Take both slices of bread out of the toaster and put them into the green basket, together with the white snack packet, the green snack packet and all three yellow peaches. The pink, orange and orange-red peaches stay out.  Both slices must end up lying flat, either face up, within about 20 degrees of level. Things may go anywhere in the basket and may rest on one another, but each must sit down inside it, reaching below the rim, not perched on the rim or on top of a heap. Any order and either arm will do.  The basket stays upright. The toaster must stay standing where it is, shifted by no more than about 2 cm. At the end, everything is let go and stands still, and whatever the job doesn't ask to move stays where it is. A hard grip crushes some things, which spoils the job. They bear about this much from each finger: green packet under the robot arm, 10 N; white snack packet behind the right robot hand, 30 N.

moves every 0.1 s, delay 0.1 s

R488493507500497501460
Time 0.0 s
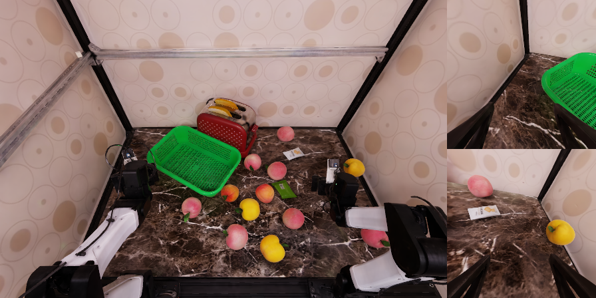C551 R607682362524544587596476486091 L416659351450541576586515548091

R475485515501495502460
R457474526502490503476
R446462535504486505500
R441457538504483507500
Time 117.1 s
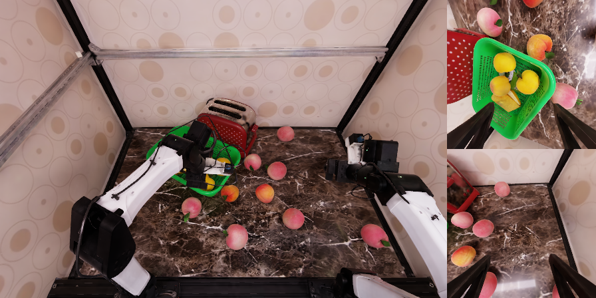C551 R599647347505573569600499493090 L483658349518593533486535408090

L496488501505497500500
L496487502505497500500
L496486503505497500500
L496485503505497500500
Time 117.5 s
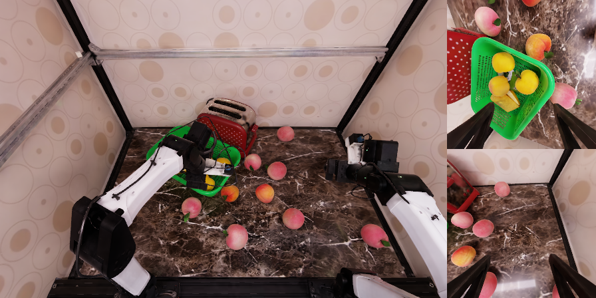C551 R599647347505573569600499493090 L483659349518593532485535407090

L496485503505497500500
L496485503505497500500
L496485503505497500500
L496485503505497500500
L497486503505497499500
L498487503504498499500
L499491503503499499500
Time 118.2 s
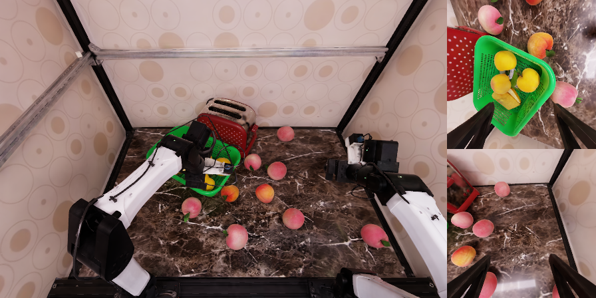C551 R599647347505573569600499493090 L482657349517592535487537408090

L500495503
L500496503
L500496503
L500496503
L500496503
L500496503
L500496503
L500496503
L500496502
L500497502
L500498501
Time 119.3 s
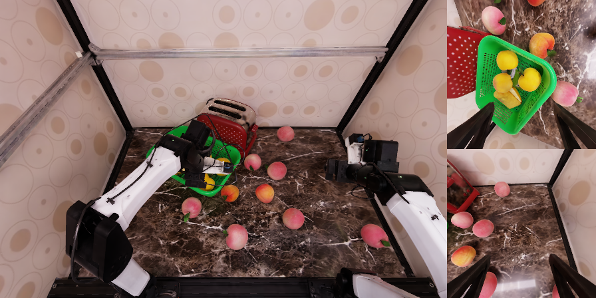C551 R599647347505573569600499493090 L482656349517592536487538408090

hold
hold
hold
hold
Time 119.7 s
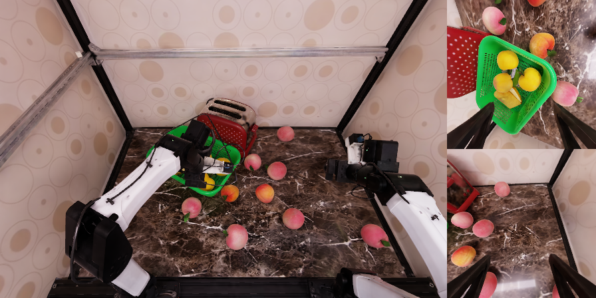C551 R599647347505573569600499493090 L482656349518592536487538409090

hold
hold
hold
hold
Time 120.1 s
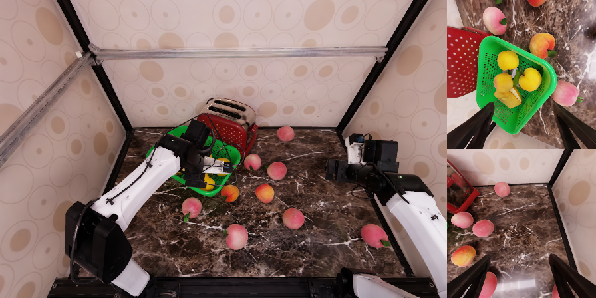C551 R599647347505573569600499493090 L482656349518592536487539409090

done
